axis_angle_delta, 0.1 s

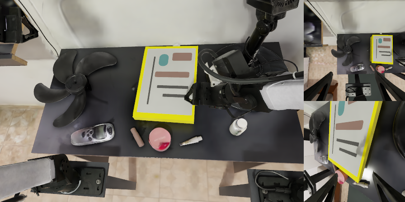R 262 -64 114, 25 53 -81, 12 -85 -52, 76. L 273 346 423, 50 -2 -86, -2 -100 1, 92. Camera -13 -2 715, 40 13 -91, 6 -99 -12

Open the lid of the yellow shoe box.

right position: 1.1 -0.9 0.6; rotation: 0.83 0.54 -0.16 9.4; gripper: 7.6
left position: 0.0 0.0 0.0
